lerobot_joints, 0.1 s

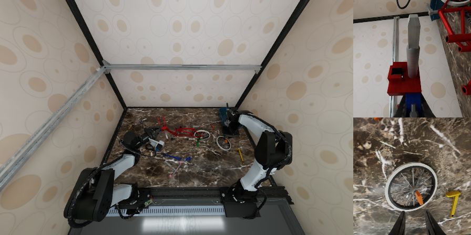R joints 0 106 82 -66 3 8, 342 -317 100, 0 -5 -100, -14 -99 5, 28. L joints -5 75 22 55 45 95, 330 158 236, 65 -76 3, 10 5 -99, 13. Camera -55 63 793, 65 -1 -76, -1 -100 1
{"right_j1.pos": -0.4, "right_j2.pos": 106.0, "right_j3.pos": 82.2, "right_j4.pos": -66.1, "right_j5.pos": 3.1, "right_j6.pos": 7.6, "right_grip.pos": 31, "left_j1.pos": -5.1, "left_j2.pos": 75.1, "left_j3.pos": 22.2, "left_j4.pos": 55.2, "left_j5.pos": 44.9, "left_j6.pos": 94.8, "left_grip.pos": 14}

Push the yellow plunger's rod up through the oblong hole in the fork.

{"right_j1.pos": 0.3, "right_j2.pos": 101.9, "right_j3.pos": 78.0, "right_j4.pos": -63.3, "right_j5.pos": 7.2, "right_j6.pos": 19.2, "right_grip.pos": 31, "left_j1.pos": -5.1, "left_j2.pos": 75.1, "left_j3.pos": 22.2, "left_j4.pos": 55.2, "left_j5.pos": 44.9, "left_j6.pos": 94.8, "left_grip.pos": 0}
